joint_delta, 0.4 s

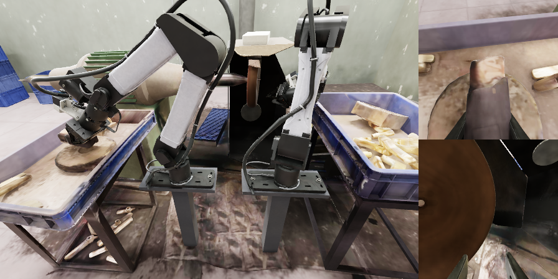R joints -23 107 53 6 -59 6, 424 -171 437, 66 66 -37, 27 -66 -70, 40. L joints 83 62 31 -9 4 3, 49 467 463, 15 75 -64, 98 -20 0, 40. Camera -417 -8 762, 83 13 -54, 11 -99 -6

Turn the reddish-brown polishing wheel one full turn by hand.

R500500500500500500501 L503515462511491492460
